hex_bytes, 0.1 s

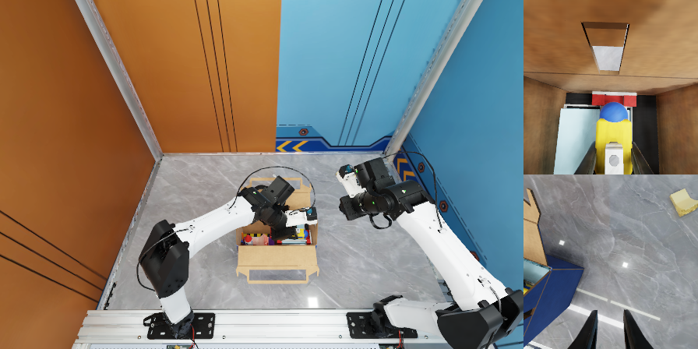R 253 639 414, -16 87 47, 94 -1 34, 26. L 97 724 370, 56 83 -1, -1 0 -100, 28. Camera 875, -1 76 65, 100 1 0

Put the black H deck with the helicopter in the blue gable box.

7E67F07A47CF860743A567F37FF8158008008008E2
